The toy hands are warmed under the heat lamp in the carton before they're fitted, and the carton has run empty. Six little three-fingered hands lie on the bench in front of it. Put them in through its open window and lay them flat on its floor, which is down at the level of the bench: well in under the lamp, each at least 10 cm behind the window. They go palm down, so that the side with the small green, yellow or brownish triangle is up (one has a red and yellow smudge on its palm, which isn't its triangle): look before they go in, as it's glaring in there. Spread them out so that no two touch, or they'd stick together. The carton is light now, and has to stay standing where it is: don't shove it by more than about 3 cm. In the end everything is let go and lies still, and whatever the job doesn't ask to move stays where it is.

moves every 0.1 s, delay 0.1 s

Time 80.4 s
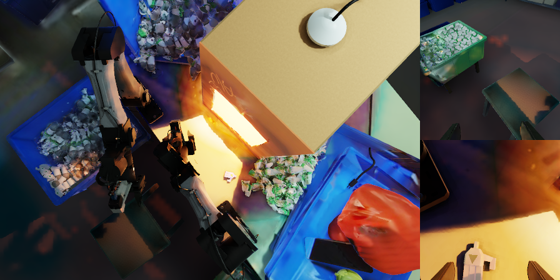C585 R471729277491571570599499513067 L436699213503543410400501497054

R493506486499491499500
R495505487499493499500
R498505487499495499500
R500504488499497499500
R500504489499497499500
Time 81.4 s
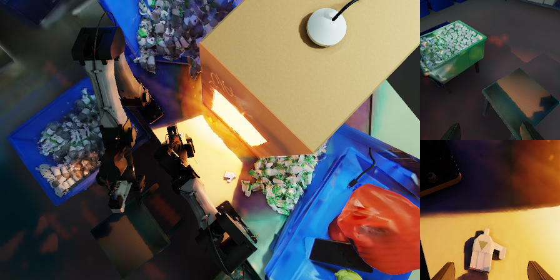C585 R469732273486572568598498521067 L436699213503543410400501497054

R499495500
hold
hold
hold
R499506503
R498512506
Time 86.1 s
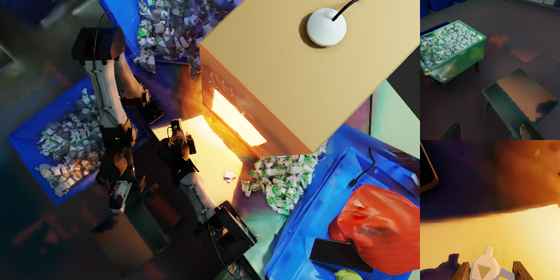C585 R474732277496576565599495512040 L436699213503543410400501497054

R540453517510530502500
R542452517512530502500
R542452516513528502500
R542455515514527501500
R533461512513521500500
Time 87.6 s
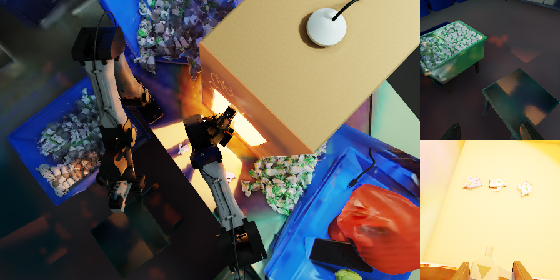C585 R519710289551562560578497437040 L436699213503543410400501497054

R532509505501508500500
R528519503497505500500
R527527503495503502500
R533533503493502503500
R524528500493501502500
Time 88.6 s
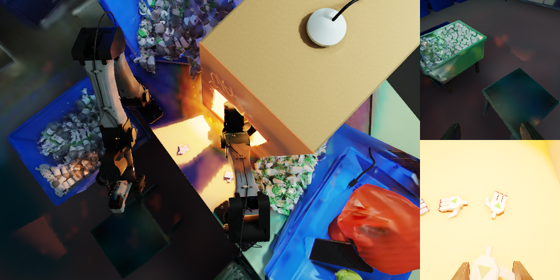C585 R545726297555569547566499425040 L436699213503543410400501497054

R502511526499497503500
R503514526498497503500
R503515520497498502500
R501508516499498501500
R500507511
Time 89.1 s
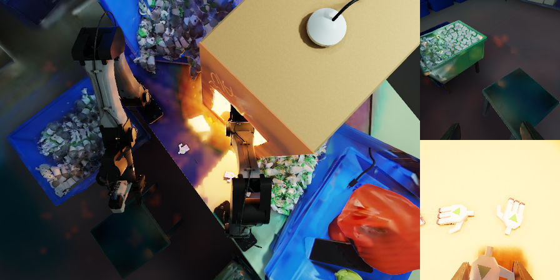C585 R547732304551573545567499426040 L436699213503543410400501497054

R500507508
R500508507
R500508505
R500507504
R500508502
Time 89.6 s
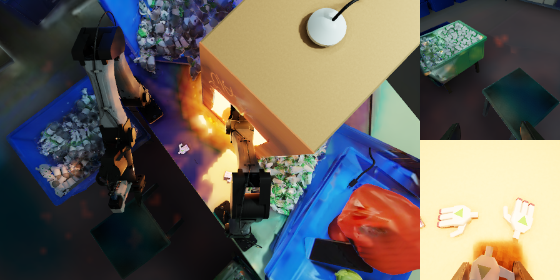C585 R547735306551573546567500426040 L436699213503543410400501497054

R500510501
R500511500
R500511499497499499500
R500510498497499499500
R500507498
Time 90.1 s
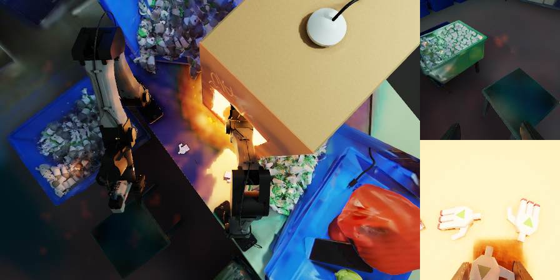C585 R547737307550573547567501426040 L436699213503543410400501497054

R500505498
R500505498
R500505498
R500504498
R500504499
R500502499
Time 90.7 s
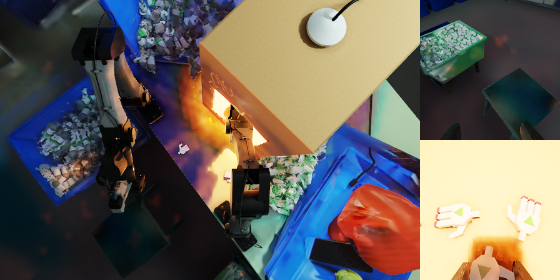C585 R547738307551573546568500426040 L436699213503543410400501497054

hold
hold
hold
R500500499500500500515
R500500499500500500515
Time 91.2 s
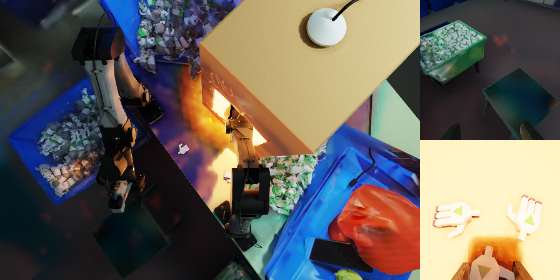C585 R547738307551573546568499427043 L436699213503543410400501497054

R500493499500500500509
R500487499
R500481500
R500473503
R500471504
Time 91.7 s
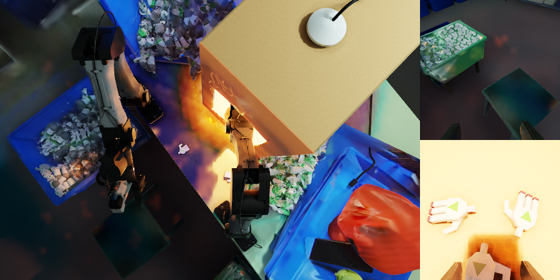C585 R547739305551575543568497427054 L436699213503543410400501497054

R500469508505500500500
R496469507509500498500
R493468505512500495500
R487455493514498493500
R480448479512495492500
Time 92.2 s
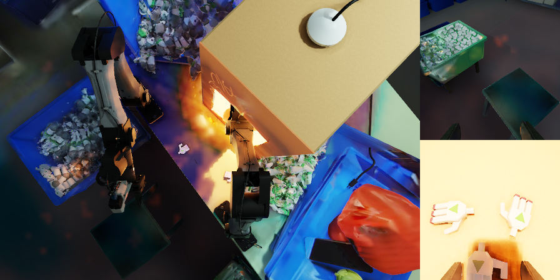C585 R547736304552572545568498426054 L436699213503543410400501497054

R472446477510493494500
R469450481508492495500
R467460482506492496500
R477474485503495497500
R475478487502494498500
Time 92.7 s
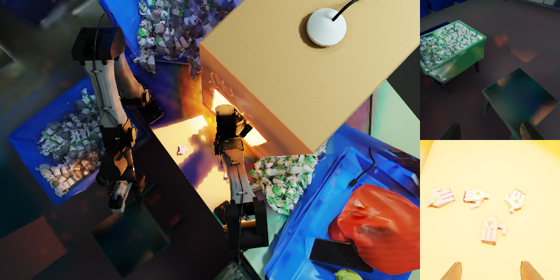C585 R536722296551565556575499434054 L436699213503543410400501497054

R470478486502492499500
R461476484503489499500
R470477489504492500500
R471481489502491500500
R468486485501488500500
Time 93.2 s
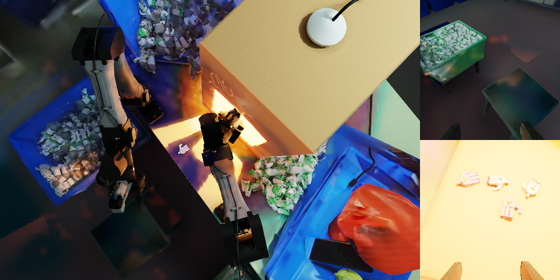C585 R524718291544565562583497444054 L436699213503543410400501497054

R463487483501486501500
R460489482500482502500
R459492481499480502500
R466494484498483502500
R464496483498481502500
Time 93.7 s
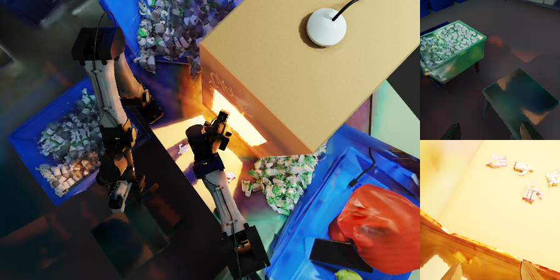C585 R510718285532567567592496461054 L436699213503543410400501497054

R462498481498479503500
R459500477498475503508
R459500478498473503508
R461502478498472503509
R461504478499472503506
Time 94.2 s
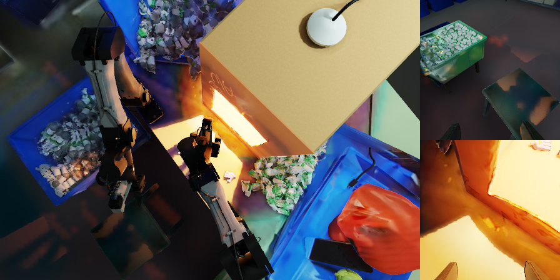C585 R498721277513571569599495487063 L436699213503543410400501497054

R463505477499472503508
R464506476499471502506
R466505476500471503507
R468505476500471503500
R475501481500478502500
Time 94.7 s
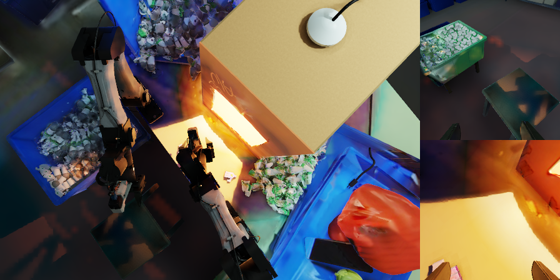C585 R487727269489573568598497519075 L436699213503543410400501497054

R477500482500480502500
R478497484502482503500
R480497484502483504500
R482497486501485504500
R484495489501488504500
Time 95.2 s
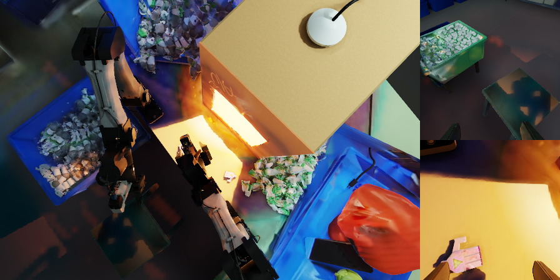C585 R482730263476574563592497539076 L436699213503543410400501497054

R485494490502489503500
R486494490502490503500
R486495490502490503500
R486494490502489504500
R487494490502490504500
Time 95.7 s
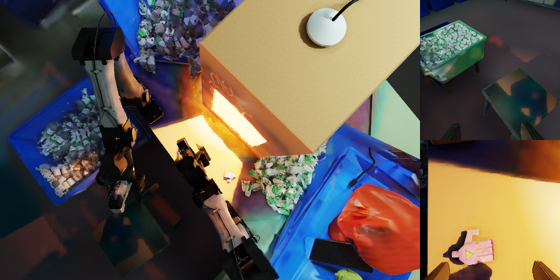C585 R479732261470574561588497548076 L436699213503543410400501497054

R489493492501492504500
R490491494501494504500
R491490496502496504500
R492490497502497503500
R492490497502497503500
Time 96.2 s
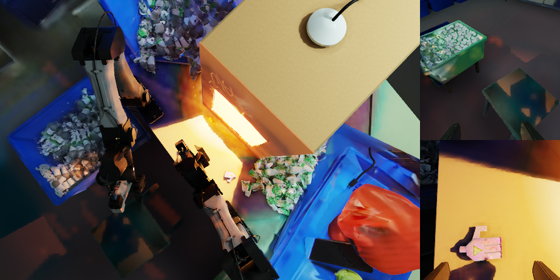C585 R478733259466574559585498552076 L436699213503543410400501497054

R492490497502497503500
R494492498501497503500
R496496498
R498499498
hold
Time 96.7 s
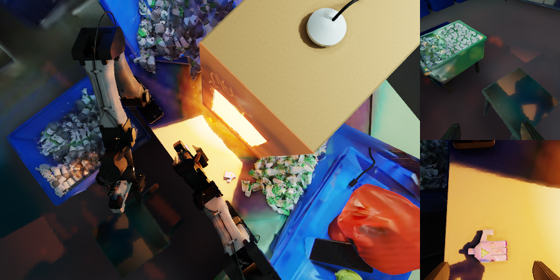C585 R476730259463572559584499554076 L436699213503543410400501497054

hold
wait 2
R499505502
R497509504
R495514505
R496520504
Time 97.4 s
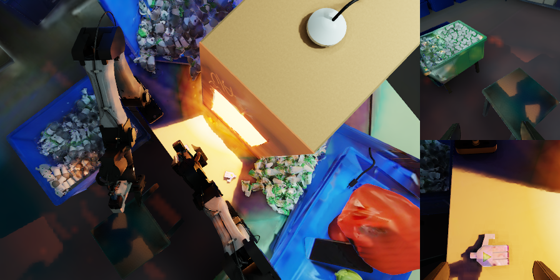C585 R475730260461570560584500555076 L436699213503543410400501497054

R496520504
R498519504
R498516503
R499514503
R499513503
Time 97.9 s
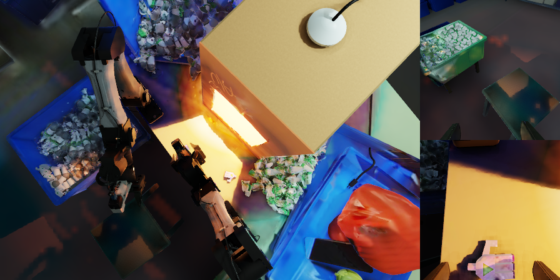C585 R473735261461571559584500555076 L436699213503543410400501497054

R499513503
R499513503
R499513503
R499511503
R500508502
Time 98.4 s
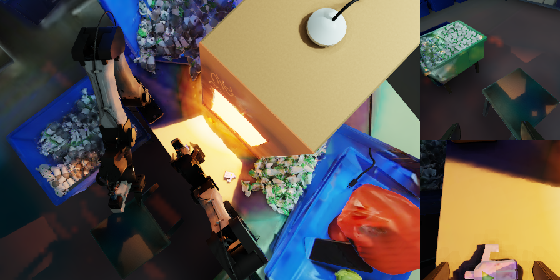C585 R473738262461571559584500555076 L436699213503543410400501497054

R500505502
R499504502
R499504502
R499504502
R499503502
R499501503
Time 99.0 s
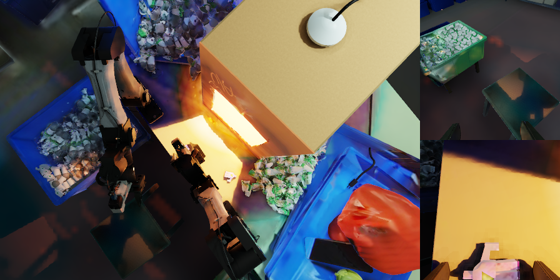C585 R473740262462572558584500555076 L436699213503543410400501497054

R499500503
R499500502
hold
hold
hold
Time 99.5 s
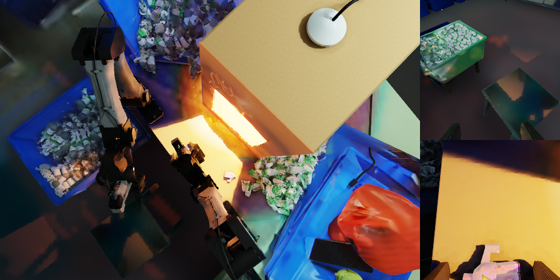C585 R473740262462572558584500555076 L436699213503543410400501497054

R500500501500500500495
R500500500500500500495
R501500500500500500490
R501499500500500500490
R501499500500500500490
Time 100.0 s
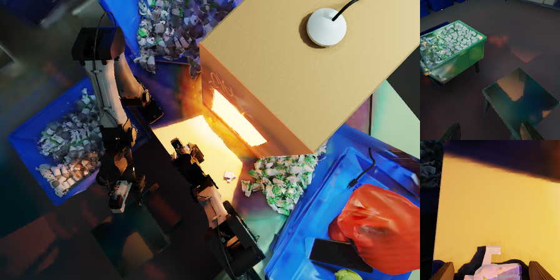C585 R472740263461572558583500555066 L436699213503543410400501497054

R501499500500500500490
R501499500500500500490
R501499501500500500490
R501499501500500500490
R501499500500500500490
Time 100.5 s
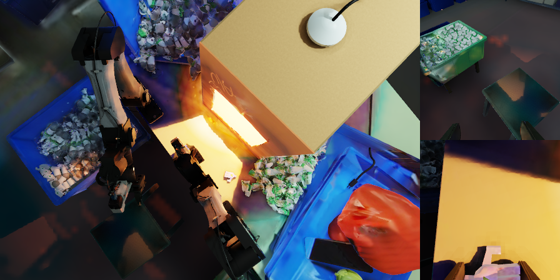C585 R472740262461572558583500555048 L436699213503543410400501497054

R500499500501500500490
R500499500501500500495
R501495500500500500495
R501491500500500500495
R501481501501501500505
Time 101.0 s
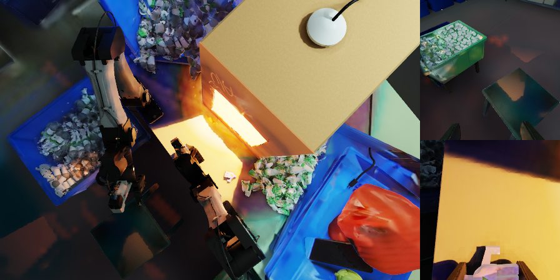C585 R472740262462572557583500555046 L436699213503543410400501497054

R500472503
R510462517506508502500
R520456530509516502500
R530459536510521502500
R534464534510523501500
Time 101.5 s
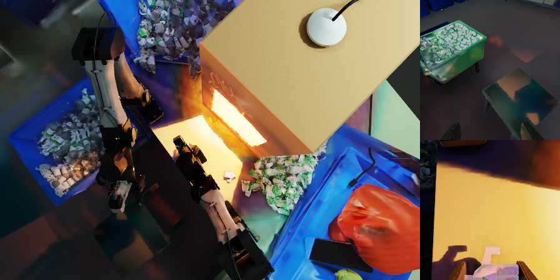C585 R477732264468574560587498549046 L436699213503543410400501497054

R529472527508519501500
R530472526508519502500
R533469526508520502500
R530470524508519502500
R530468525509520502500
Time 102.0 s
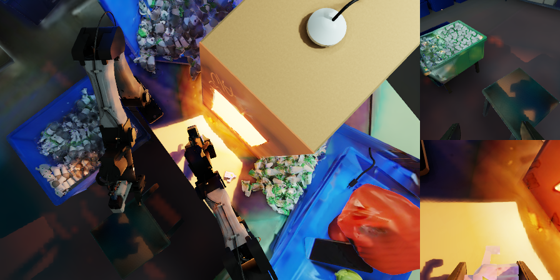C585 R489725273484570569596494528046 L436699213503543410400501497054

R533468524509521502500
R531470522509519502500
R533468522509520502500
R536468523509521502500
R532471521509519502500
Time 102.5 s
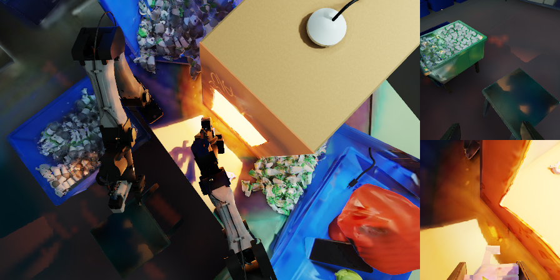C585 R501718280501566575600492506046 L436699213503543410400501497055

R533473522509520502500
R536477522508522501500
R531481519507519501500
R532491522506520502500
R534498525506521503500
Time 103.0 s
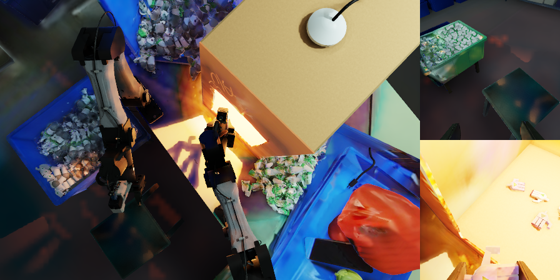C585 R513710288518560578598494483046 L436699213503543410400501497055

R529499522505519503500
R528505522505517503500
R527510524504516504500
R530517526503517505500
R531519528501514506500
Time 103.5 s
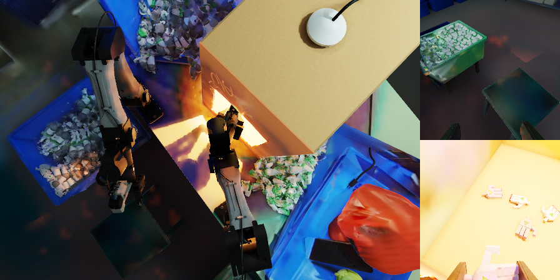C585 R523715296531559574593497463046 L436699213503543410400501497055

R530516530501511507500
R529515533500509508500
R517509525501505507500
R510512527499502509500
R506515531497500510500
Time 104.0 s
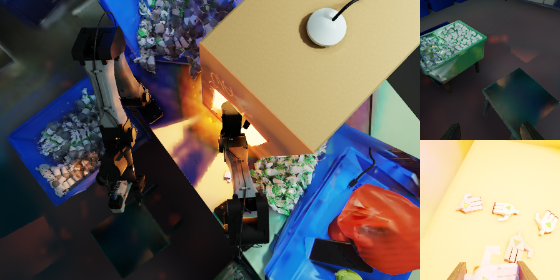C585 R534722306537564568588501452046 L436699213503543410400501497055

R506515532497500510500
R500518525497500509500
R493518520498499508500
R491517518499499507500
R492516515499499506500
